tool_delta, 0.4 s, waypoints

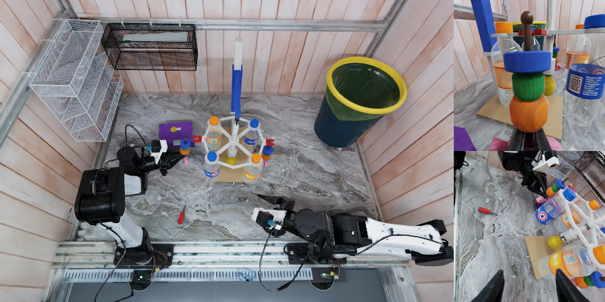R 99 711 229, -75 40 53, 29 -53 80, 49. L -157 782 444, 95 -1 32, 32 4 -95, 8. Camera 947, 1 86 50, 100 -1 0

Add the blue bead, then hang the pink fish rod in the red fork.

R500500500500500500501 L503501514501499497492
